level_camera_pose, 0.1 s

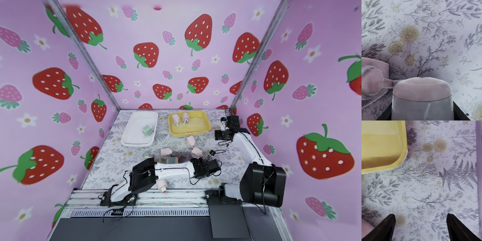R 285 659 404, 1 87 48, 100 -1 -1, 68. L 167 751 232, 35 83 44, 78 0 -63, 55. Camera 801, 0 77 64, 100 0 0
R571665351501587548600499499068 L542688308535583544578500437055

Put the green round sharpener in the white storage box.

R571665351500588547600500500068 L543687307537582543577499436015
